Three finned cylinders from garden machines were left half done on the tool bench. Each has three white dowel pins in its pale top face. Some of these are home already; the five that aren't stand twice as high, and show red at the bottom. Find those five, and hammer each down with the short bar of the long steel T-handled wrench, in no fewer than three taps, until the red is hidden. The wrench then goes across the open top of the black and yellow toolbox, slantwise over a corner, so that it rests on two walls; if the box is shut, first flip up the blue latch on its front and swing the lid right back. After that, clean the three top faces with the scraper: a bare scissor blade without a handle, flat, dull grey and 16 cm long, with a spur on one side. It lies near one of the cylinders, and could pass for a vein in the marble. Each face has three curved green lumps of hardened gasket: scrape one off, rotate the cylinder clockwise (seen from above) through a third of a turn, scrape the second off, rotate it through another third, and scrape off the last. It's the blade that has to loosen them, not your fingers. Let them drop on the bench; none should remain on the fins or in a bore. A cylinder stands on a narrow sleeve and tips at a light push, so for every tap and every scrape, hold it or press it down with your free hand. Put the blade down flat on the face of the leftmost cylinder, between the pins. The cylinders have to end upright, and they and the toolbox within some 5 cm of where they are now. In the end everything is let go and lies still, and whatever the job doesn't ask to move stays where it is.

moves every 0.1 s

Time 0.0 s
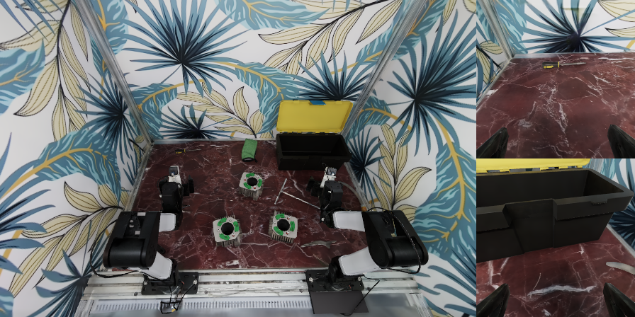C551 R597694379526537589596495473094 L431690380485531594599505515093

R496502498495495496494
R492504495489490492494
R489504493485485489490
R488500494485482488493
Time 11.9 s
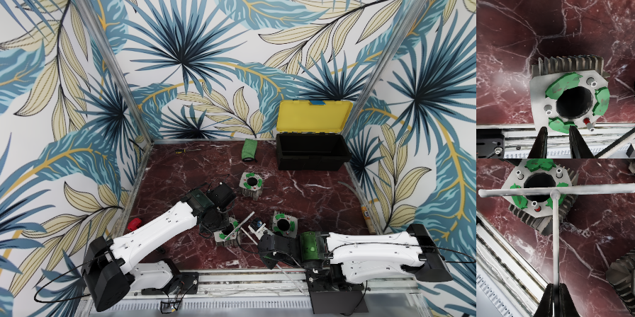C551 R517686303458584535571507570007 L481685320515598510596484521020

L494498498499499504500
L494498498499499504500
L494498498499500503500
L495499498
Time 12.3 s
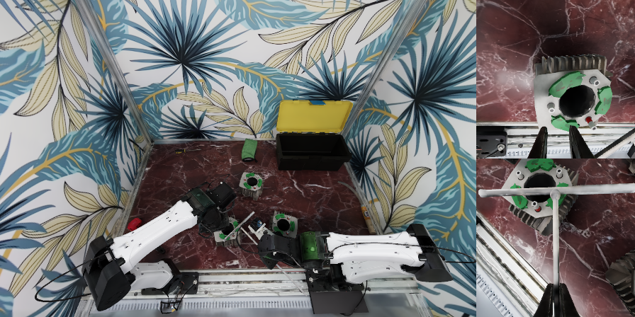C551 R517686303458584535571507570007 L480684320512599509597486522020

L497500499
hold
hold
hold
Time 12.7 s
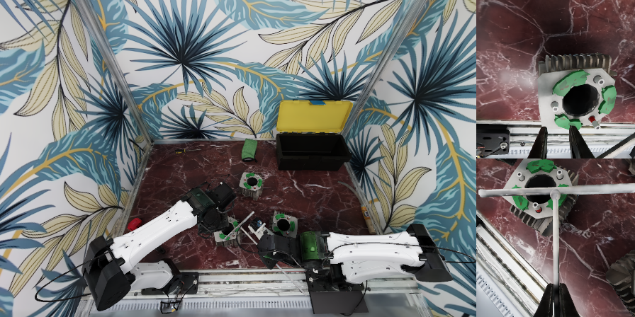C551 R517686303458584535571507570007 L480684320511599508597487522020

hold
R500500498 L501508502498500503500
R499500498 L501514502495500505500
R499500497 L501516502494500506500
R499500497 L501514501495500505500
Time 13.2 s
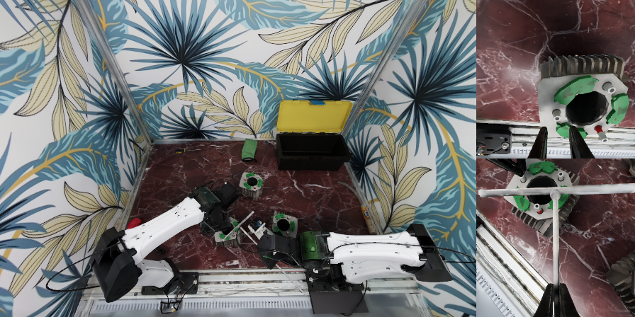C551 R516685303457583535571507570007 L480688320505600503597494523020

R500501498 L501510501497500503500
R501502499 L501509501497500503500
R502503499 L501509501497500503500
R502503499 L501509501497500503500
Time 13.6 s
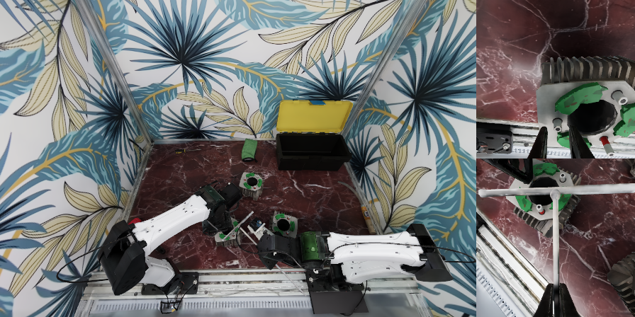C551 R516685303457583535571507570007 L480691320501600499597499523020

R502503499 L501509500497500503500
R502503499 L501508501498500502500
R502503499 L501505501
R502503499 L501503501
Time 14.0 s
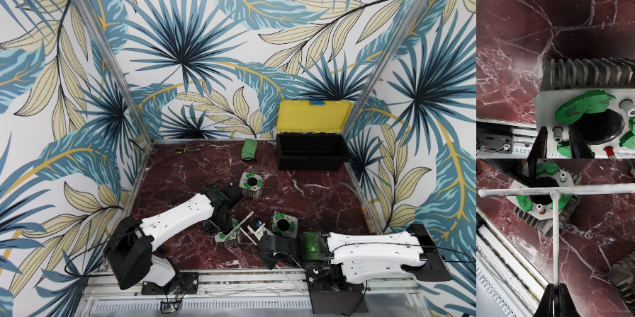C551 R516685302457583535571507570007 L480693320499600497597502523020

R502503499
R501502500
R501502500
hold
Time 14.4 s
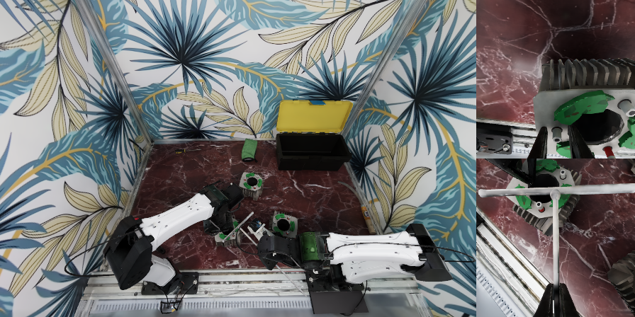C551 R516685302458584535571507570007 L480693320499600497597502523020

hold
hold
L499501500500500500481
L499501500500500500481
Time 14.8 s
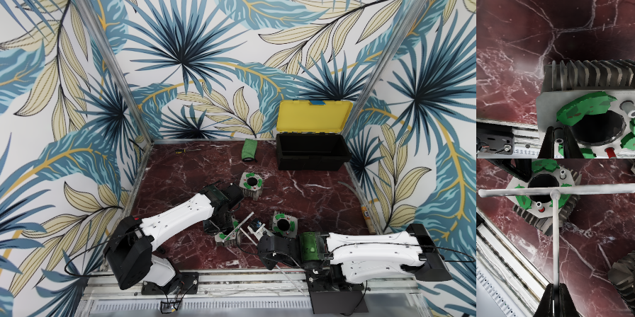C551 R516685302458584535571507570007 L480693320498600497597503523007

L500501499499500500493
L502501499499500499494
L502501499499500499494
L502501499
L502501499
L502501499
R501511501500499496494
R501522501499499491494
R501521501499499492494
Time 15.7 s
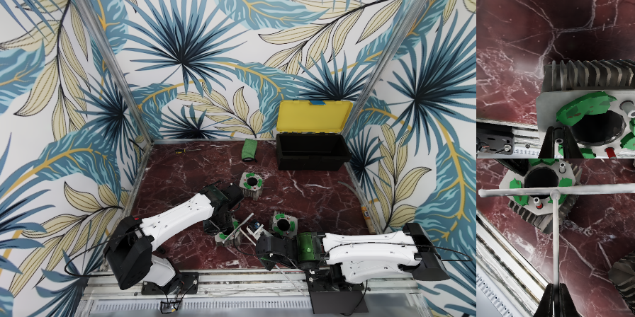C551 R516689302462586534571504570007 L480693320498600497597503523007

R501514501500500495494
R501494500500499503494
R501483501501500507494
R501483501501500507494
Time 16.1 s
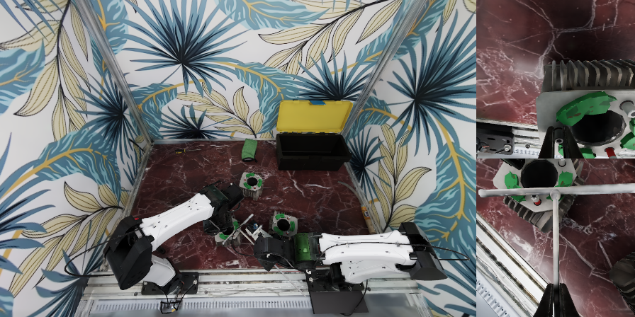C551 R516688302461586534571504570007 L480693320498600497597503523007

R501486501501500506494
R501505501500500498494
R501519501499499492494
R501519501499499492494
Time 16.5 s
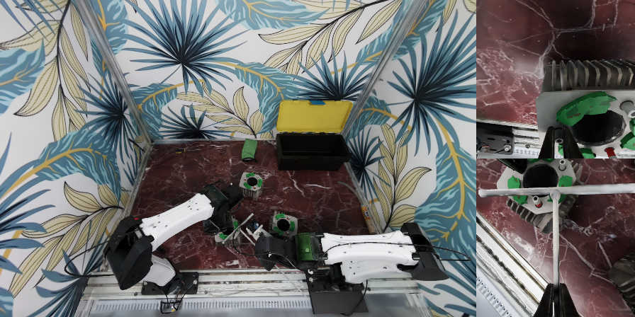C551 R516690302463586534571503570007 L480693320498600497597503523007

R501512501500500495494
R501493500500499503494
R501483501501500507494
R501483501501500507494
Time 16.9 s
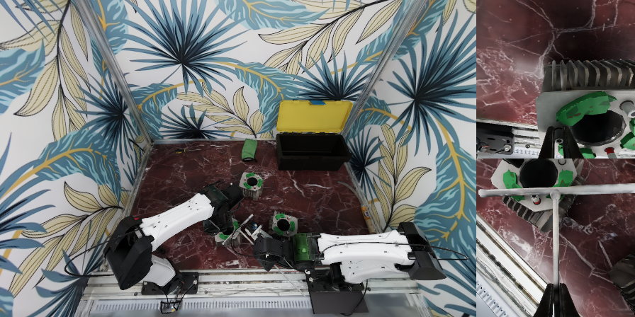C551 R516689302462586534571504570007 L480693320498600497597503523007

R501486501501500506494
R502503501500500499494
R502514501500499494494
R502519501499499492494
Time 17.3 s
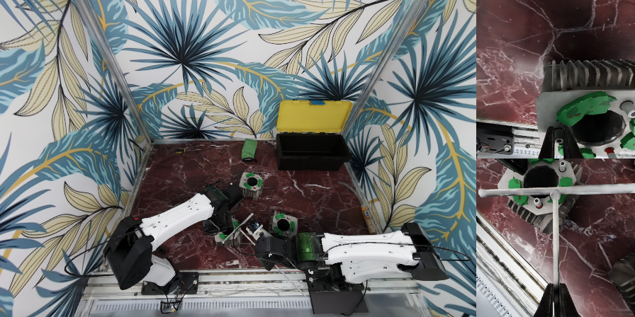C551 R516689302462586534571504570007 L480693320498600497597503523007

R502516501499500494494
R502508501500500497494
R501498500500499501494
R502494501500500502494
R502491501500500503494
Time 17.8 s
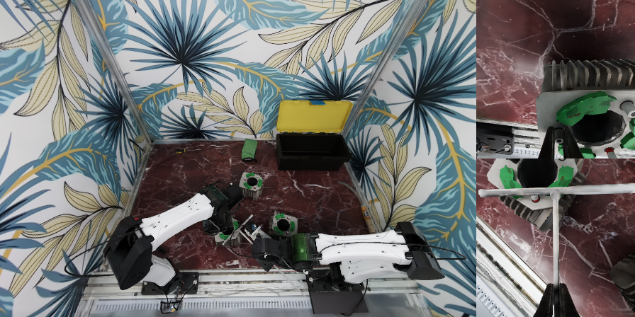C551 R516691302464587534571502570007 L480693320498600497597503523007

R502488501501500505494
R501487501501500505494
R502490501501500504494
R501491501500499503494
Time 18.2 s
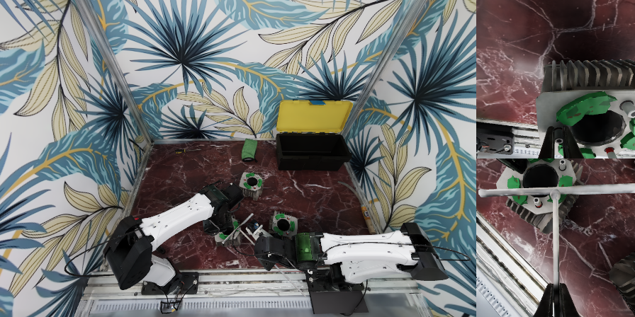C551 R516688302461585534571504570007 L480693320498600497597503523007

R501491501501499504494
R501491501500500503494
R501493501
R502496500
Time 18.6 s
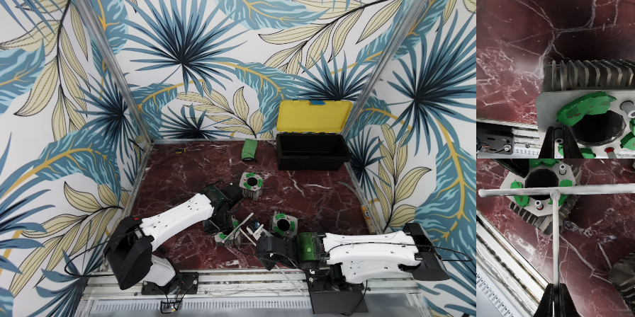C551 R516687302460585534571505570007 L480693320498600497597503523007

R501496500
R501496501
R501496501
R501496501
R500496500
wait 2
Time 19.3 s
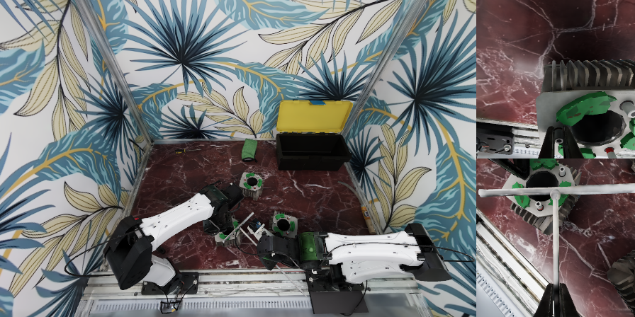C551 R516686302459584535571506570007 L480693320498600497597502523007

hold
R499501500
R500503500
R500514500500499495494
R500525500499499490494
R500524500499499491494
R500518500500499493494
R500498501501500501494
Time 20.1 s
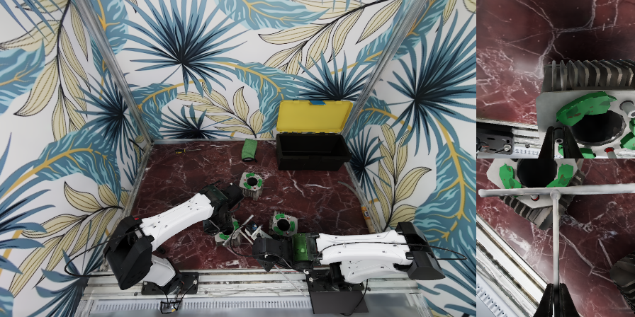C551 R517691302465587533571502570007 L480693320498600497597502523007

R500486501501500506494
R500487501501500506494
R500490501501500505494
R500508501500500497494
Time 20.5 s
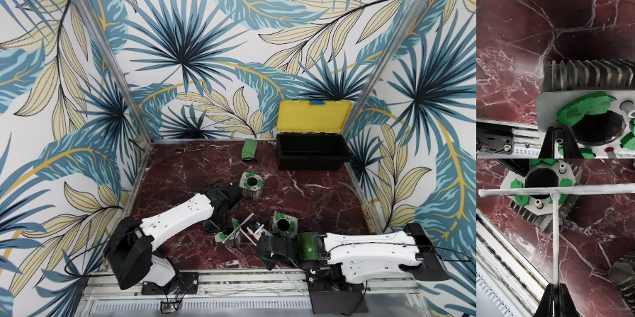C551 R516687302460585534571506570007 L480693320498600497597502523007

R500521500500500492494
R500524500499500490494
R500518501500500493494
R500509501500500497494
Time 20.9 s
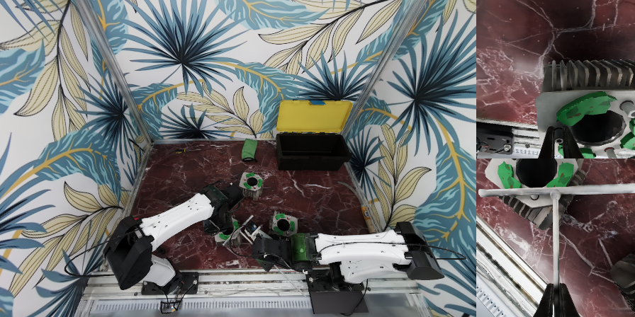C551 R517692302465588533571501570007 L480693320498600497597502523007

R500497501501500502494
R500488501501500505494
R500483501501500507494
R500481501501500508494
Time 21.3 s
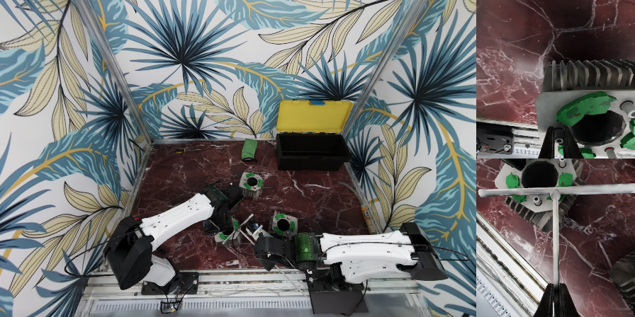C551 R516689302462586534571504570007 L480693320498600497597502523007

R500489501501500505494
R500497500
hold
R500502500
R500502501
R500502501
R500502501
R500502500
R500502500
R500502501
R500502501
R500502501
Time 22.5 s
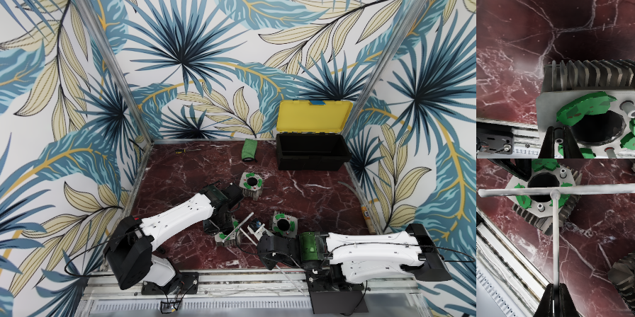C551 R516686302458584534571507570007 L480693320498600497597502523007

R500502500
hold
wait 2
R501505501500500497494
R501510501500500496494
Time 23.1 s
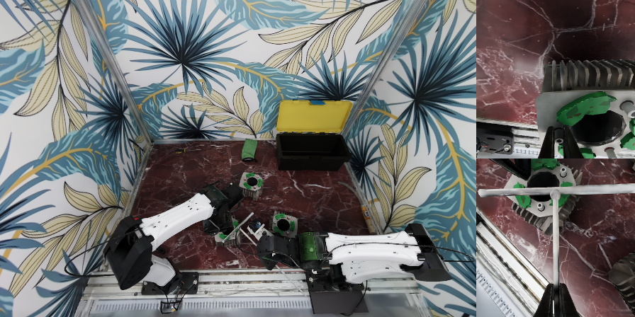C551 R516687302459584534571506570007 L480693320498600497597502523007

R501519501499500492494
R501524501499500490494
R501521501499500491494
R501511500500500495494
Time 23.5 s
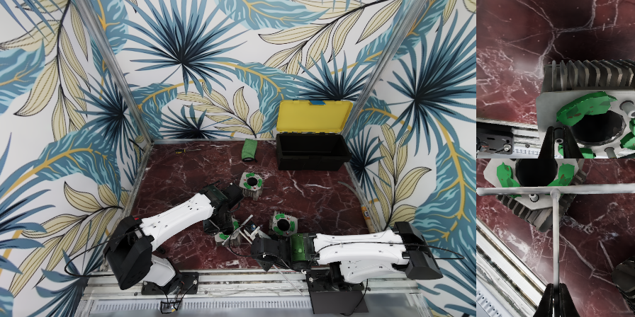C551 R516693302465587534571501570007 L480693320498600497597502523007

R503505499499500497494
R504496499499500500494
R504487499500500504494
R504481499500500506494
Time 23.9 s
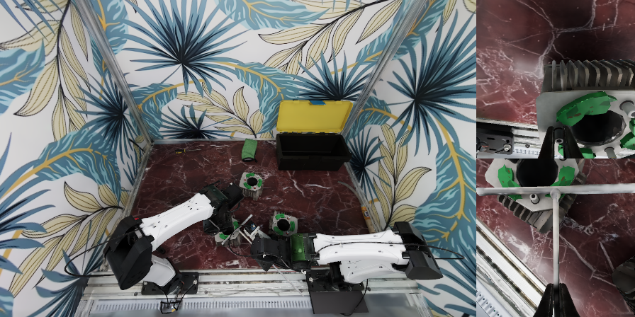C551 R515692303464587534571502570007 L480693320498600497597502523007

R504476498500500508494
R504482499500500505494
R504491499
R504497499
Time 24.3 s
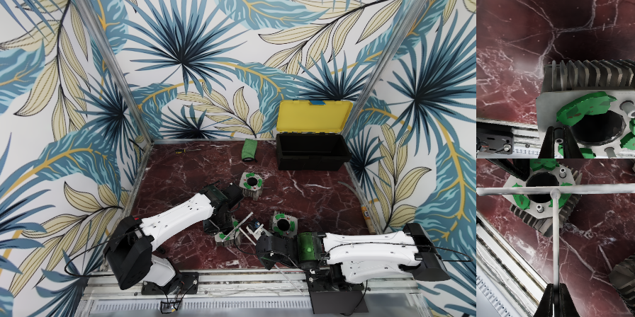C551 R516687303459584535571506570007 L480693320498600497597502523007

R503497499
R503497499
R503497499
R502497499
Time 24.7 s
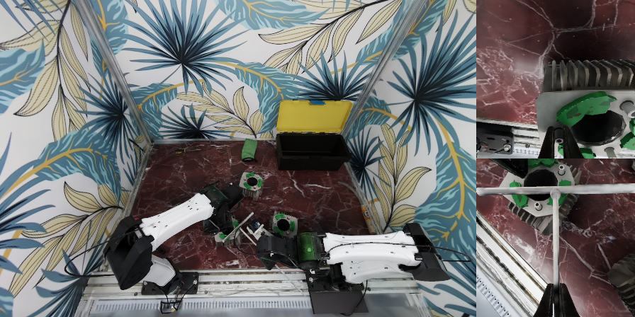C551 R516687303460585535571505570007 L480693320498600497597502523007

R501496499
R500495499
R499496499
R498497500
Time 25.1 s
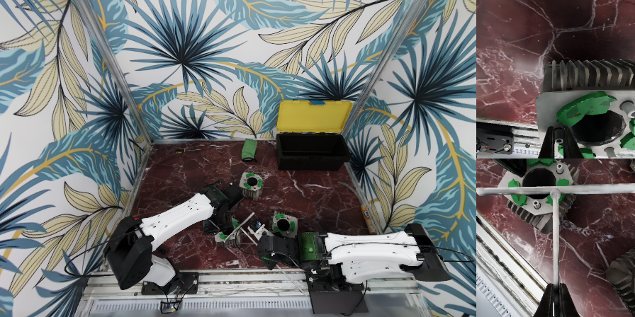C551 R517687302460585535571505570007 L480693320498600497597502523007

R498497500
R497498500
R497498499
R498498500
R498499500
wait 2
L500501500500500500514
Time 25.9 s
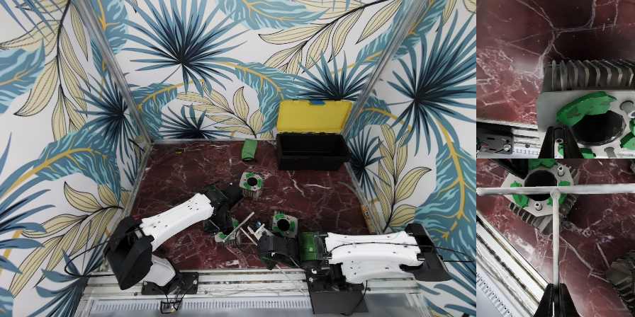C551 R517686302459584535571505570007 L480693320498600497597502523008

L500501500500500500514
L500501500500500500512
L498501500
L497501500
L497501500
L497500500
L497501499
L498501499
L498500499
R507491498499502500494 L497486500505500496500
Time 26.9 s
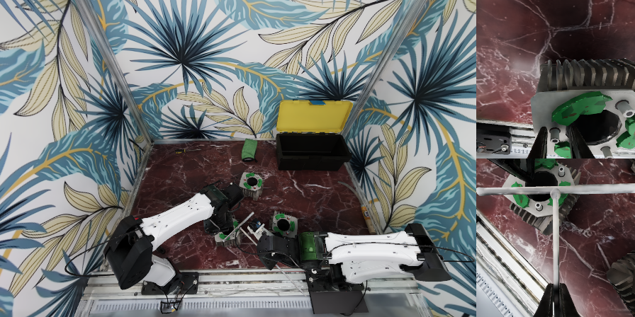C551 R516686302459584535571506570007 L481694320500600497597501523020

R513481497497505500494 L498472500510500491500
R527476495495510499494 L498461500512500489500
R539475492494513498494 L499454501512500489500
R545482490494514496494 L499459501509500492500
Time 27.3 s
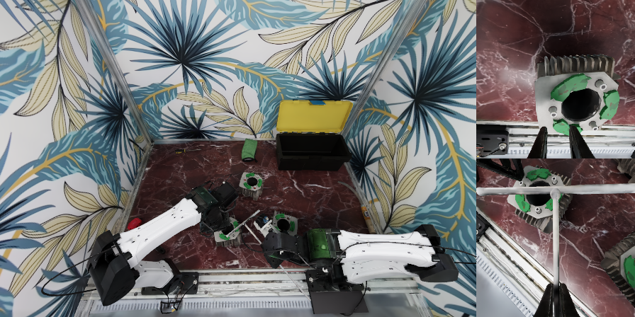C551 R521677301458584534576512564007 L481685320510599507597489523020

R552492490495516494494 L512469503506504496500
R556498492496519492494 L524476503503508499500
R554501494497519492494 L529482503502510500500
R553505497499519493494 L533490505501512502500
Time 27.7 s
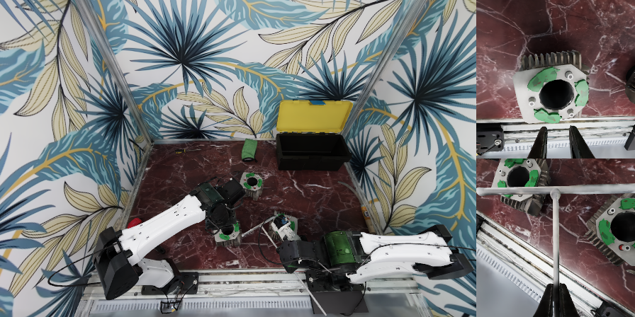C551 R533674296464587533584515551007 L488680321512599507598487515020

R552508498500519495494 L536494505502514502500
R553512499501519495494 L541496506502516502500
R546515502502516494494 L533495506503513501500
R545524504504516493494 L534494508503513500500
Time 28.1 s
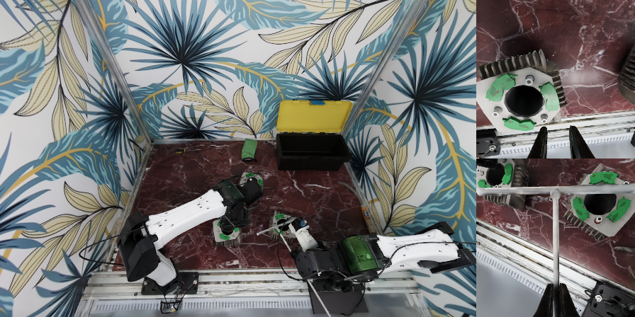C551 R543675293467588535590519539007 L499682322509600504600491501020

R543530504505516493494 L537493509503514499500
R545535503506515494494 L545494509503516500500
R538527506506514495494 L535495506503514500500
R528517510506511495494 L534495505502514501500
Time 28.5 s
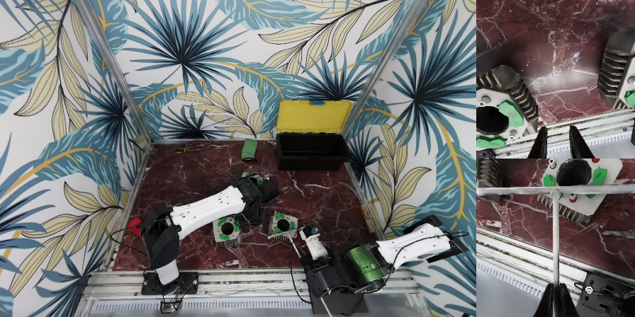C551 R552682290471589536594519529007 L512684324508600503599492487020

R519509513507509495494 L535494505502515501500
R515507513507505494494 L541494507502516501500
R515507512508503493494 L532496504502514501500
R515508512508502493494 L525496502501513502500
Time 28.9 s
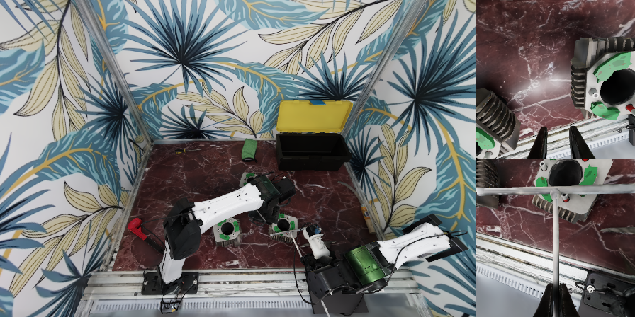C551 R552682291471588537595521524007 L524685326509600503596492475020

R515508512508501493494 L520494501501511502500
R513506510507500494494 L521493502501510501500
R508503507504500496494 L518495500501509502500
R504501504503500498494 L513495499500508502500
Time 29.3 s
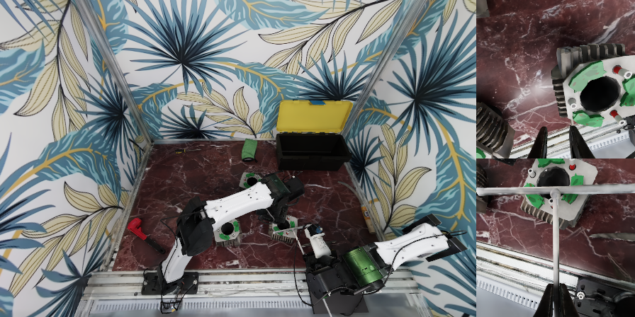C551 R555684293476587543596515524007 L531685327508600502593493465020

R502501502 L510495499500507502500
L508494499500506501500
L508494499501505501500
L509494499501505500500
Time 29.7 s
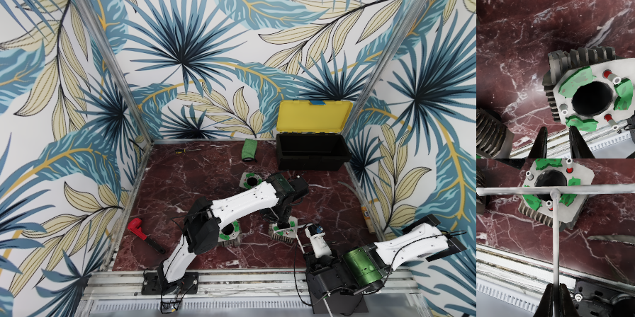C551 R556684294476587544596514524007 L534686328507600502592494461020

L510494499501505500500
L507494499501504500500
L504494499500503501500
L501493498
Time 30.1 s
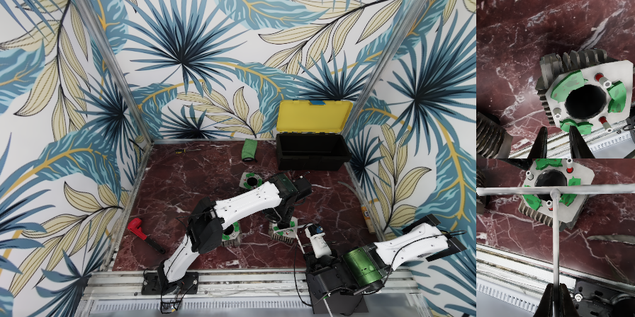C551 R556684294476587544596514524007 L536686328506600501591495458020

L501493498
L501493498
L501493498
L502494499
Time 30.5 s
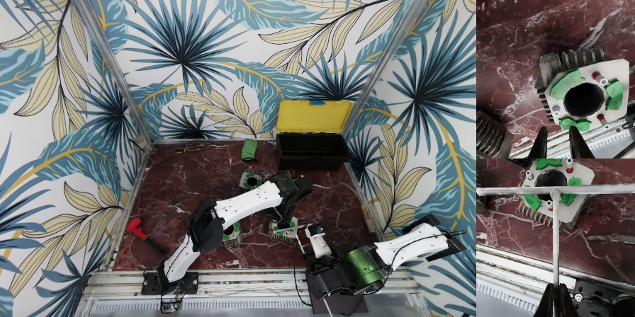C551 R556684294476587544596514524007 L536685328506600501590495458020

L500497499
hold
hold
hold
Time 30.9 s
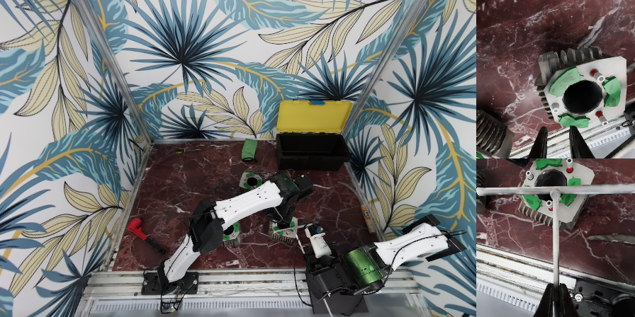C551 R556684294476587544596514524007 L536684327506600501590495457020

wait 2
R500500499499499499494 L500508500500500501500
R499501498 L500514500499500503500
R500501498 L499518499498500504500
R500501498 L499520499498500505500
R500501498 L499516499499500504500
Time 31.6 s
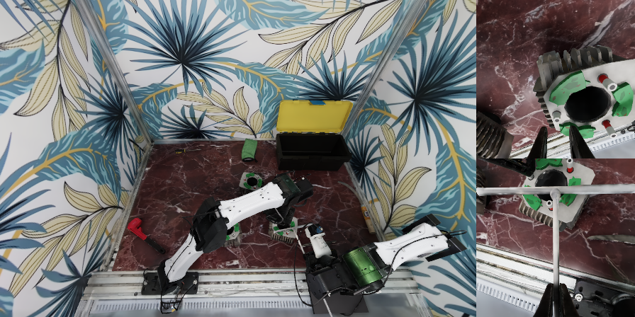C551 R556684294476587544596514524007 L536689327502600499590498457020

R500501498 L499513499499500503500
R500501498 L499510500
R500501498 L499511500499500502500
R500501498 L499512500499500503500
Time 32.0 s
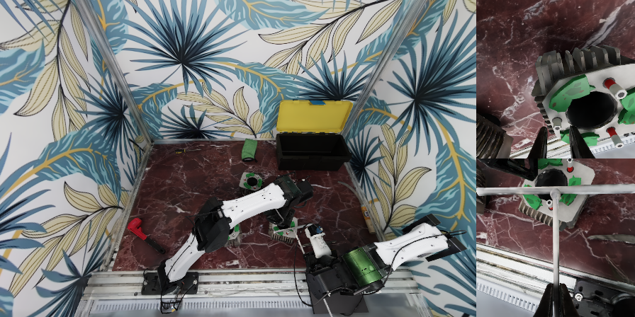C551 R556684294476587543596514524007 L536691327500600498590499457020

L499513500499500503500
L499510500
L500505501
hold
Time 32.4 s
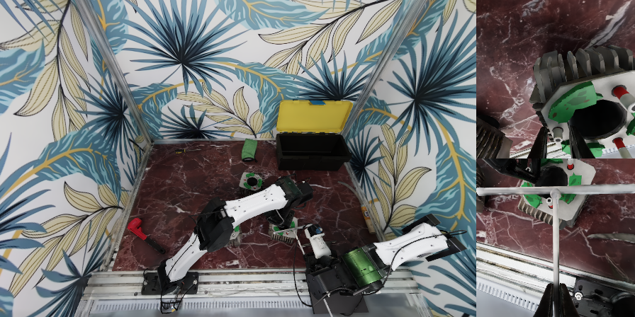C551 R556684293477587543596513525007 L536694327498600497590501457020

hold
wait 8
L499501500500500500480
L500501500500500500480
L499502500500500500493
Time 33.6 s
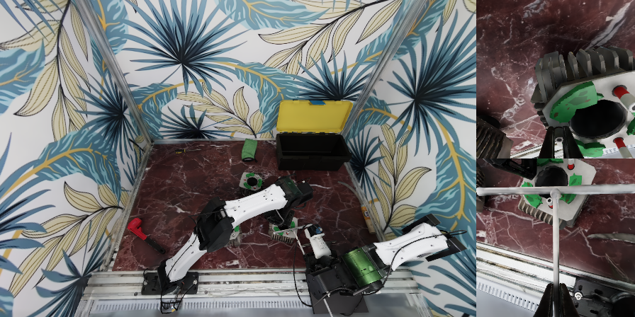C551 R556684293477587543596513525007 L536693327498600498590501457007

L500502499499500500494
L500502499499500500494
L500502499499500500494
R500500501 L500502499
R501500501 L500502499
R509513503503500494494 L500502499
R517526505505500487494 L500502499
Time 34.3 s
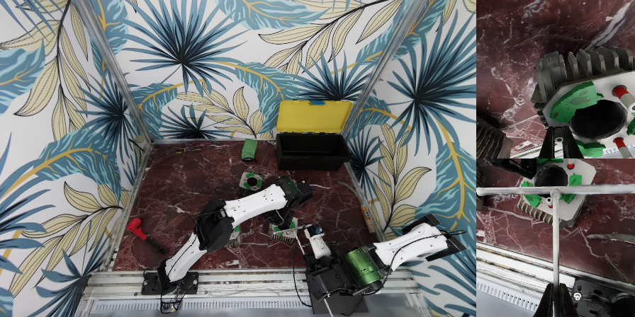C551 R557686293479588543596511526007 L536694327498600498590501457007

R516525505505500487494 L500502499
R511515504503501492494 L500502499
R504504502 L500502499
R496492500498501506494 L500502499
